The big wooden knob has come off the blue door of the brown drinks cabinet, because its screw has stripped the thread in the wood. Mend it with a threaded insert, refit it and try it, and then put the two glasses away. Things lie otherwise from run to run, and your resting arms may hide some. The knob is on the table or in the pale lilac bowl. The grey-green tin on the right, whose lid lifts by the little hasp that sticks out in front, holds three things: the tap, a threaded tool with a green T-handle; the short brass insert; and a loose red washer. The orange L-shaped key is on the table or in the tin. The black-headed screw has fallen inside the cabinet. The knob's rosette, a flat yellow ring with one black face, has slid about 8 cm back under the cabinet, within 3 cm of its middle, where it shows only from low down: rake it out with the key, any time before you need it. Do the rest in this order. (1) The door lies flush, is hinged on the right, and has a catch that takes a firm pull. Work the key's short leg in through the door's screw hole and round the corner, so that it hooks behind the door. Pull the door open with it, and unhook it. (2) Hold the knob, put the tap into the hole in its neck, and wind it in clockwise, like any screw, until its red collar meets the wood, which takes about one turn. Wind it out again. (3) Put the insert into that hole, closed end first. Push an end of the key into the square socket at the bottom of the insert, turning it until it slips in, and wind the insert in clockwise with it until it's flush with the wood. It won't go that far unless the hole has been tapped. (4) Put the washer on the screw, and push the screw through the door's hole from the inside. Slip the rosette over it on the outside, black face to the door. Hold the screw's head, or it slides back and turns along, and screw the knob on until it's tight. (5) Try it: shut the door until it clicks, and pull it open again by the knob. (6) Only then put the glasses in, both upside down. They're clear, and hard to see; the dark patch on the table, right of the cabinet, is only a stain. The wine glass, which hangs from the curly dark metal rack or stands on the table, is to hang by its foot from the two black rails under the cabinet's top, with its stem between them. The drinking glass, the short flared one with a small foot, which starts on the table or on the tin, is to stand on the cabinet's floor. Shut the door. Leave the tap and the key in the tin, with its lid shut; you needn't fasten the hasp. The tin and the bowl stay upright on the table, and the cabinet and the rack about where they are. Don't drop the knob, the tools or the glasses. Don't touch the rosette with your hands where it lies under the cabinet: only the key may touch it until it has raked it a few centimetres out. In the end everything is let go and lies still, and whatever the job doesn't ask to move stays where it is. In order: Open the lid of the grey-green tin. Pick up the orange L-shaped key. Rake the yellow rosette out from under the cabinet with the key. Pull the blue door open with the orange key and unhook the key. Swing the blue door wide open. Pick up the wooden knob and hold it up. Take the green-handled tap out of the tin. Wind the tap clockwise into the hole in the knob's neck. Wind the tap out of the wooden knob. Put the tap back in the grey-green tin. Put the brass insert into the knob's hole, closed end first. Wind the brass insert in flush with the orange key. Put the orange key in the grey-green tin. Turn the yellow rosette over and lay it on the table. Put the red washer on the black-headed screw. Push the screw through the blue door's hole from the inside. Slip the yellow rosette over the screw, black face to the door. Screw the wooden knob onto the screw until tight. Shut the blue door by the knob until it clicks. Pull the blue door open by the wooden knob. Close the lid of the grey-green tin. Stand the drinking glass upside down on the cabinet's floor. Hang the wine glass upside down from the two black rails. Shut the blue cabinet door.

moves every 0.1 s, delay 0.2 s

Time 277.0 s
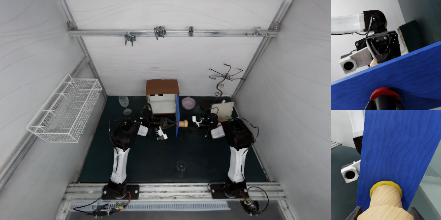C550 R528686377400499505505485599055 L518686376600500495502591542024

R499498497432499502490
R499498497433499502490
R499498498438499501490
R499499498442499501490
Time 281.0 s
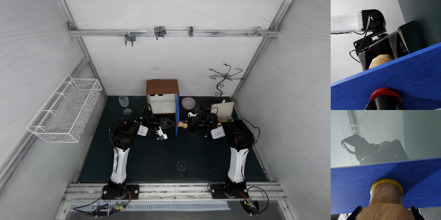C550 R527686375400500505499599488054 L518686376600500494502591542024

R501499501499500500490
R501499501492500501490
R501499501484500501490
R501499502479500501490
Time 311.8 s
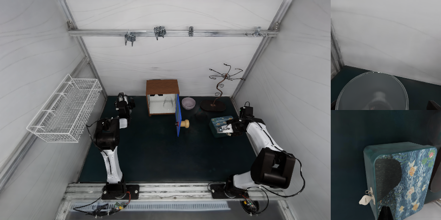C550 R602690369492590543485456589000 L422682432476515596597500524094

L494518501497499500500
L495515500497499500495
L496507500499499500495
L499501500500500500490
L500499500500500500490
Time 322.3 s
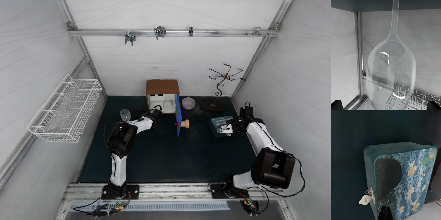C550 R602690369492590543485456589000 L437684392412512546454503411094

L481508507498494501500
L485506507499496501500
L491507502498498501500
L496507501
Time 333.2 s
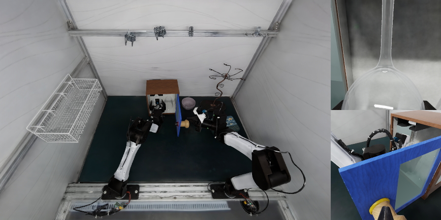C550 R534668375416523548550501587000 L483694440487489599599500513081

L502481469504498498500
L500476472504497497500
L498479472502497496500
L498483464498497497500
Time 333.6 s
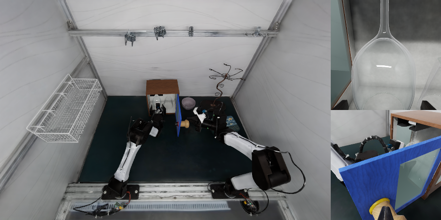C550 R534668375416523548550501587000 L484699432489492599599502511080

L499486456496497497500
L501483450495497496500
L503480449495497496500
L506480459497499496500
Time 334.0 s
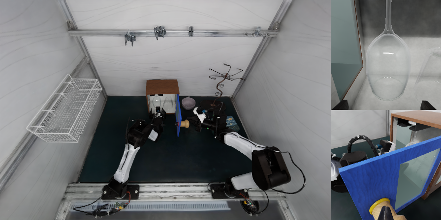C550 R534668375416523548550501587000 L484698420488498599599504512081

L507483470498500496500
L503490484498499497500
L498497491498498498500
L496498495498498498500
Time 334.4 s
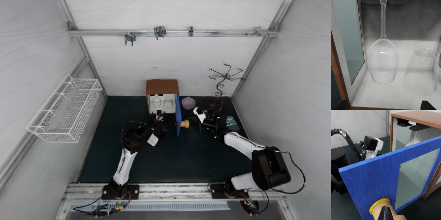C550 R534668375416523548550501587000 L487693408489500599599502511081

L496497495
L496497495
L496496495
L497495496
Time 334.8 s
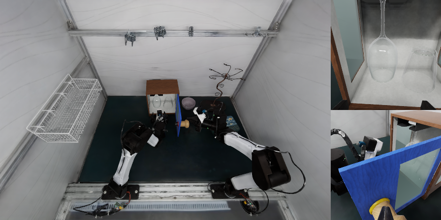C550 R534668375416523548550501587000 L487693408489501599599502511081

L499496498
L500498499
hold
hold
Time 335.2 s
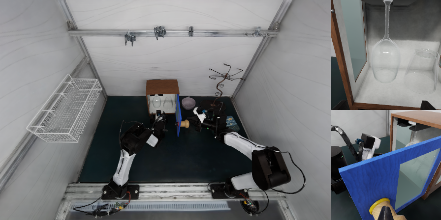C550 R534668375416523548550501587000 L486692407488502599599501512081

hold
hold
hold
L490502486497503503514
L479504473493506505514
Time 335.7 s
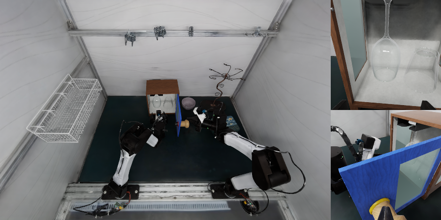C550 R534668375416523548550501587000 L486692407488502599599501512081

L464503461486509507507
L458500459483512507500
R490497505502503500500 L451499461479512505500
R480493510503505500500 L452504462476514503500
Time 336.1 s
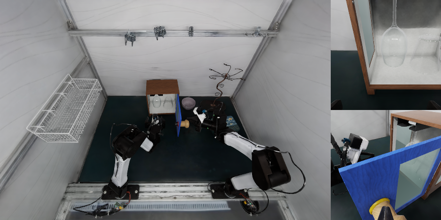C550 R534668375416523548550501587000 L478693396492511599599508507094

R473493510503506500500 L455507463475515500500
R474493510502507501500 L457511461474516498500
R474494511501510502500 L456508463477514495500
R472494513501512502500 L455504464480513494500
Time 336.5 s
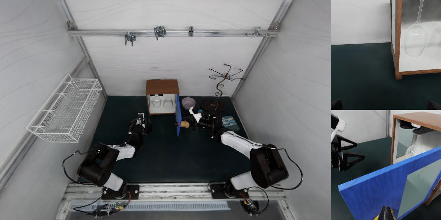C550 R527667376416524549551499586000 L458684384499525597600508499094

R461494516501513502500 L457501473487506496500
R452494518500514502500 L460499482493501498500
R448496523500514502500 L481503492495502499500
R449498526499513502500 L495505498497504500500
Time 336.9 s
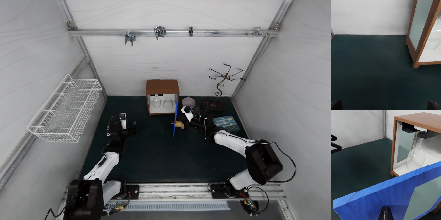C550 R515667378420524555556499583000 L437678375501534594600501499094

R453499532499513501500 L503503501498505500500
R455499534499512501500 L503500502499504501500
R460500538498512501500 L502499503500503501500
R464501541498511501500 L501498503
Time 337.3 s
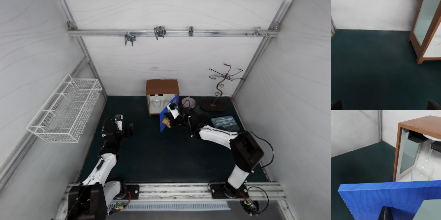C550 R497667386425525561562499578000 L434680373502537593600500498094

R472502547498512500500 L501497504
R478504551498512500500 L500497504
R484505550498511499500 L499497503
R489505548498510499500 L498495503
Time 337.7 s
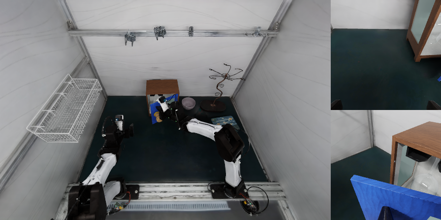C550 R484667400430524567569499572000 L435681373504538592600500496094

R494507537498508499500 L498494503
R499508528497506500500 L499495502
R504509523497505500500 L500497501
R505508523498504500500
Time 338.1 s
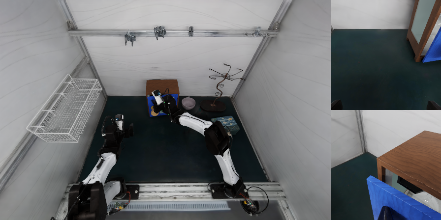C550 R477666412433523571573499569000 L435680374504538592600500495094

R504508520499504500500
R502509517
R504508514499503500500
R506508512499503500500
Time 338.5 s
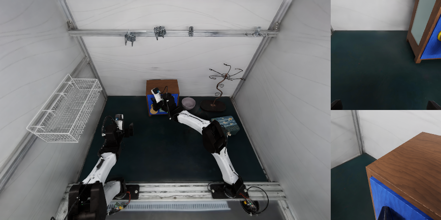C550 R476666417434523571573499568000 L435679374504537593600501495094

R508508512500504500500
R509508512500505500500
R509508512500505500500
R509508512500505500500
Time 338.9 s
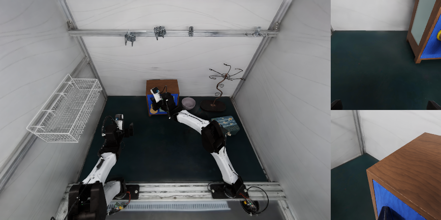C550 R475666417433524570572500569000 L435679374504537593600501495094

R509508511500504500500
R508508511500504500500
R508508511500504500500
R509508511500504500500
R509507510500505500500
R509507511500505500500
R509507511500505500500
R509507511500505500500
R512501494501506502500
R515495478503508503500
R519502462500508501500
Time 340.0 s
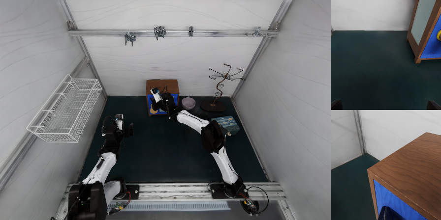C550 R474666417433523570572500569000 L435679374504537593600501495094

R514488448499505500500
R517470438500504501540
R523467431499505500540
R542467434495506498540
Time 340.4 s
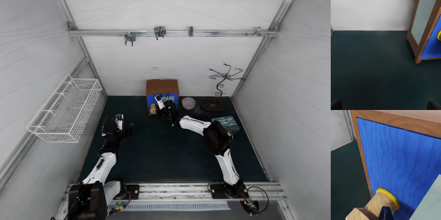C550 R483677410442531575579499561008 L435679374504537593600501495094

R558468442493508496540
R570469451491507495540
R575475457489506494527
R579482463488506493512
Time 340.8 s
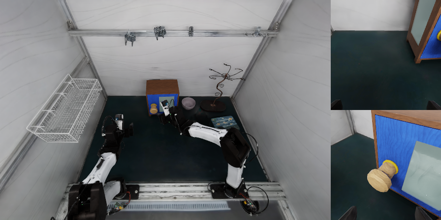C550 R496670391448537577582499557074 L435679374504537593600501495094

R579489463488505492500
R575491461488503493500
R571490461490502495500
R555489470493501498500
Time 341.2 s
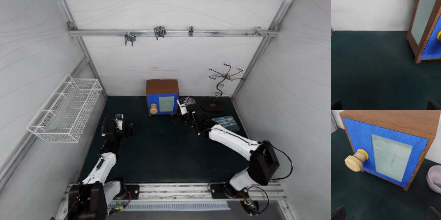C550 R522660383459544580589498546093 L435679374504537593600501495094

R540491478496500499500
R518499483497497499500
R504505484497495498500
R497506484497494499500
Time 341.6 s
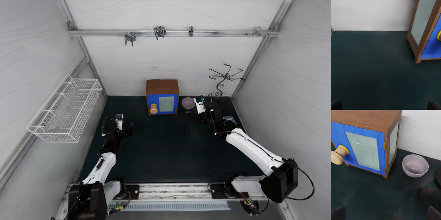C550 R542653380466547582592500538093 L435679374504537593600501495094

R496503485498495499500
R496502485499495499500
R496501486499495499500
R497500488500496500500
